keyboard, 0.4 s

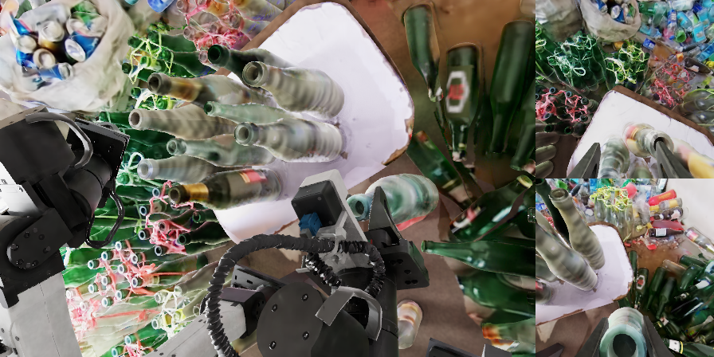R -124 418 -42, -19 66 73, 96 -2 27, 30. L -499 380 27, -58 71 40, 51 -7 86, 50. Camera 694, -50 86 -4, 86 50 0

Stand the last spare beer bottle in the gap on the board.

R> a44 r4 s9 q5 x6 L> a30 f5 s7 k2 e2 j1
